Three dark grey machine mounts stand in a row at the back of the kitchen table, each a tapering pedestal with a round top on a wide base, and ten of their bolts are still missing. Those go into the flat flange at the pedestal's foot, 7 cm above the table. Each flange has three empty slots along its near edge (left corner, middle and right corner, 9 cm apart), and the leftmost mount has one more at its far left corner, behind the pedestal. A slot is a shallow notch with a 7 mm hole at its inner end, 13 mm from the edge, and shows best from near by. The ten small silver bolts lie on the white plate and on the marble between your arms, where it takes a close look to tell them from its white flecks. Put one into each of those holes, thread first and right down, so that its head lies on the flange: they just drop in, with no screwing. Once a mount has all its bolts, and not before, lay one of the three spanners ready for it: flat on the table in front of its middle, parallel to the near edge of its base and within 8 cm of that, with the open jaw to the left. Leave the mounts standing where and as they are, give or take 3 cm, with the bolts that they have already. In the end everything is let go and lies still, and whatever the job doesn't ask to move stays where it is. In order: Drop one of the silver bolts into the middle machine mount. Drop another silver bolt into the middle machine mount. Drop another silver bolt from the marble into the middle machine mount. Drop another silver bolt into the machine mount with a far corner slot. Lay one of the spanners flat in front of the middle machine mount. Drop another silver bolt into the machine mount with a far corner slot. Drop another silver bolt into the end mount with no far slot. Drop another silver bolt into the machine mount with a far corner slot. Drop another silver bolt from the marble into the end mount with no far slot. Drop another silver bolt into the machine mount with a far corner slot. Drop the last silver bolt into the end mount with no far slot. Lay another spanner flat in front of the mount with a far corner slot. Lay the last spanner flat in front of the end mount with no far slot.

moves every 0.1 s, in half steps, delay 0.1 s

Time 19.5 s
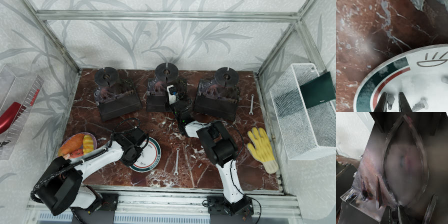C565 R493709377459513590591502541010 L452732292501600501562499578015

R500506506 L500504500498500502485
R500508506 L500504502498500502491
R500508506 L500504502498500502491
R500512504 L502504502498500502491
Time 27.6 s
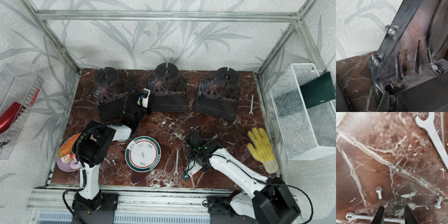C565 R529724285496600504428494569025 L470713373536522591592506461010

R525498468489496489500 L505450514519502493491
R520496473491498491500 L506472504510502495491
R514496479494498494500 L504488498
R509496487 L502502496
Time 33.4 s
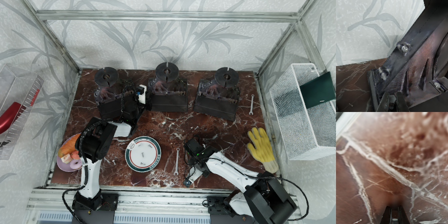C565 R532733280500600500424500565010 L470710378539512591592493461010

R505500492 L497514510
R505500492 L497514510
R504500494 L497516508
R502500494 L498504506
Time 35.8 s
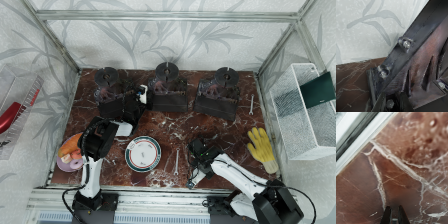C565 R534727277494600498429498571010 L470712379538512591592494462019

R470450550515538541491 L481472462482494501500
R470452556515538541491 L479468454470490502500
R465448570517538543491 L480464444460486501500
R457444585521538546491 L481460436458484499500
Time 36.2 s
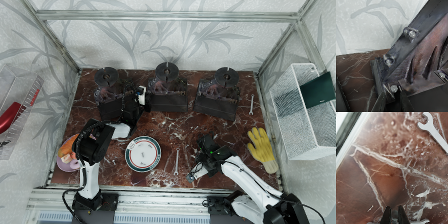C565 R533722281479598501446487583010 L466714374533529590594492468019

R452440601522538548491 L486456421460484499500
R449432614526538548491 L487460411460482499500
R449430622528536548491 L483468402458482499505
R448432624529536546491 L482476400460482499505
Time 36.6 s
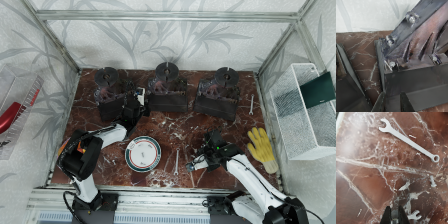C565 R530718289463592510467478592010 L466711362525550583597488478020

R456442607525528538491 L482478422470484498500
R458442609527528536491 L482482420472484496500
R459438615527528536491 L484484415472484496500
R463440612527526534491 L488476425478486494500
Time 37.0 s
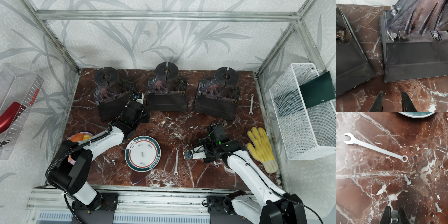C565 R526715298453587518485473595010 L463713349517567572598488488023

R461436619529528534491 L492470421478486494500
R461432623529530536491 L490474419476484494500
R463434618529528534491 L492476427480486494500
R464430626531530536491 L494474425478486494500
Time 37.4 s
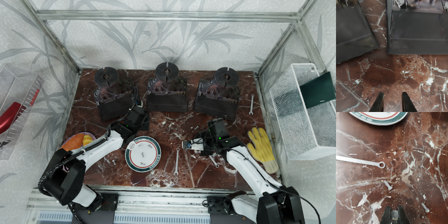C565 R523713308447581526501470595010 L462715336512579560599489495023

R464426630531532538491 L494474423476484494500
R467428620531528534491 L497470438483486493500
R466424628533530537491 L501468438483484493505
R466422634535532539491 L501472434481482493505
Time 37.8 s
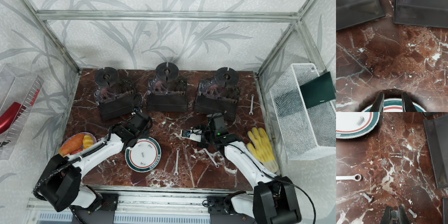C565 R520712318443574536518469593010 L460717324506588547600492503025

R471424620533528535491 L506470448487486491500
R472420626535530537491 L506474446483486491500
R472414632535534539491 L504478442481484489500
R475418618536528533491 L509472459487488487500
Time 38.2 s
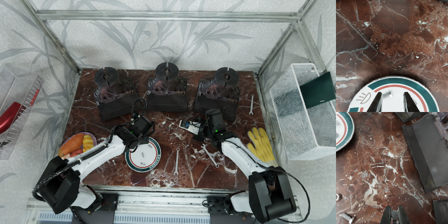C565 R517710328440566545535471589010 L459718315500594535599496511027

R483422595534520525491 L512472473493492485500
R484420601536526527491 L512474471491490487500
R481420621536534533491 L515480461485488487500
R480424637535542539491 L517486455479488488500
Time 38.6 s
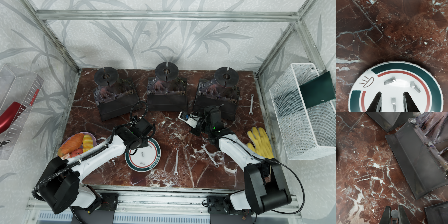C565 R516709337439559553547473584010 L459719309498596526599498516027

R481420643537546543491 L516496453475486490500
R483412615539536535491 L512496469481490491500
R482406611541536537491 L510500473481490491500
R483404613541540539491 L512500477481490491500
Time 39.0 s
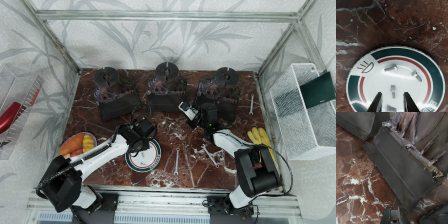C565 R514710348443551564564478574010 L459721303497599515598500521027

R485412619541544543491 L513500481481490491500
R489418618541548545491 L513500485481490491500
R493414592539538537491 L511494489487492491500
R497410586541540537491 L509492493489492491500
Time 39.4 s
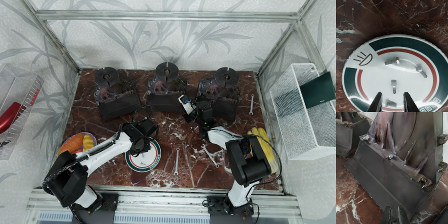C565 R512712359450543575578486560010 L460723301496600504597503524027

R500406580543540539491 L508490495491492491500
R498410574541534535491 L508492497493492491500
R503420566539536537491 L508490499497494492500
R505418561539538539491 L508488501499496492500
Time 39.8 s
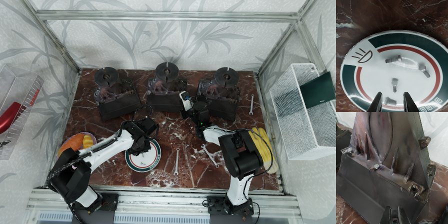C565 R512712365457535583587492548010 L460724299496600499596504526027

R504416556539536537491 L508486503501496490500
R504418550538526529491 L510486505503496490500
R508418547536518523491 L508486505503496490500
R510418547535514519491 L508486505503498492500
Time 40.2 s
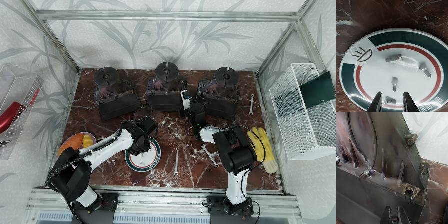C565 R513713368464530588592498538010 L460724299497600498596504527027

R512424547535512515491 L508486505505498492500
R511428543533510515491 L508486505504498494500
R509430539531510512491 L506488504504500496500
R508428533531510512491 L504492504
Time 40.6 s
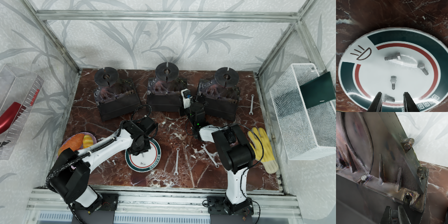C565 R513713370464528589593499537010 L461722299499600498596502528027

R504424532531508512491 L502498504
R504424530531508512491
R504424530531508512491
R504430526529508510491
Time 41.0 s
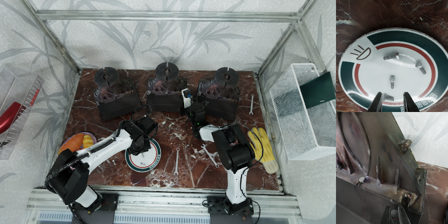C565 R513711371465525590593499537010 L461722300499600499596501528027

R504442520523506510491
R503456512519504507491
R502468506514502505491
R502478504510502503491
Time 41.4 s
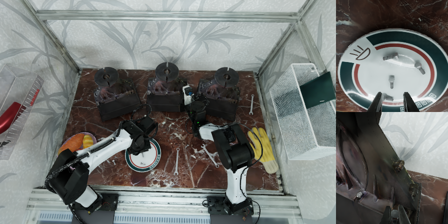C565 R513706374467516593594499534010 L461722300499600499596501528027

R500486500506500502491
R498494500
hold
hold
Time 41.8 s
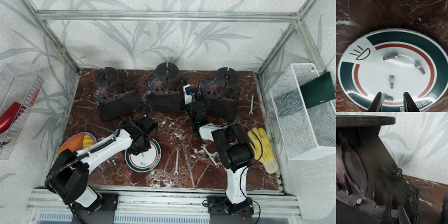C565 R514703374467513594594499533010 L461722300499600499596501528027

R498504498
R498506498
R498506498
R498506498
R498504498
R500506498
R500504498
R502508506 L500518496500500500496
R505510510 L500532494
R507512515 L499542490
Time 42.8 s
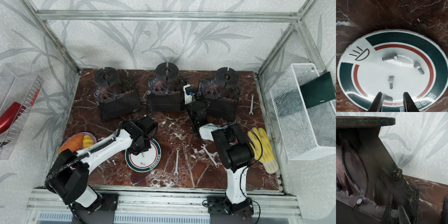C565 R514704374467513594594499533010 L462722301501600500596499528024

R507506515 L495542484
R503506512 L495542486
R499506508 L495540490
R500510506 L495542490
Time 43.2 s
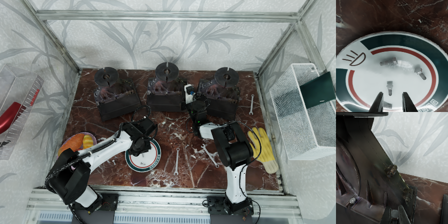C565 R515707376468514594595499532010 L462726300502600501596498528024

R500506504 L493536487496498504500
R500502504 L493536487496498504500
R498500504 L493536485496498506500
R498504504 L493538485496498506500
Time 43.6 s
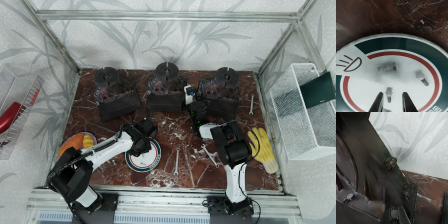C565 R515709376468515594595499533010 L462729301502600502596497528024

R500504504 L491534485494500506500
R500504504 L491528483494498506500
R500504502 L491522485494498506500
R500504502 L491522483494498506500
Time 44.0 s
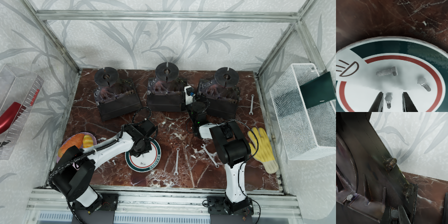C565 R515709376468513594595499533010 L462730301502600502596498528024

R500504502 L491522483494498506500
R500504502 L491522483494500506500
R500504502 L491518485494498506500
L495510490
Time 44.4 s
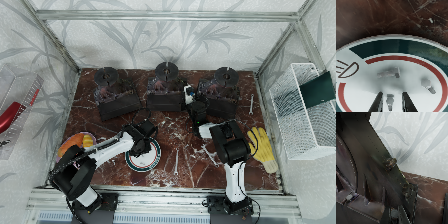C565 R515709376467513594594499533010 L461732299500600500596500528024

L498504496
L498504496
L498504496
L498504496
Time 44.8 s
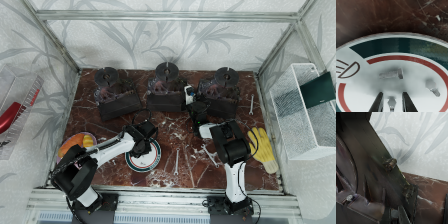C565 R515709377467513594594499533010 L461732299500600500596500529024

L498504496
L498504496
L498504496
L498504496
L498504496
L498502496
R496506500 L500502498498502500490
R490506501 L500502500498502500490
R488506501 L498500500498502500480
R488506499 L498500500498500500485
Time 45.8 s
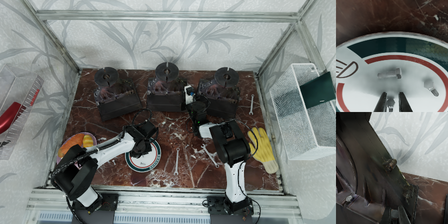C565 R515709377467513594594499533010 L461732299500600500596500528010

R492508497 L498502500498500500491
R492502497 L498502500498500500491
R496502500 L498500500498500500491
R500504502
R502504504
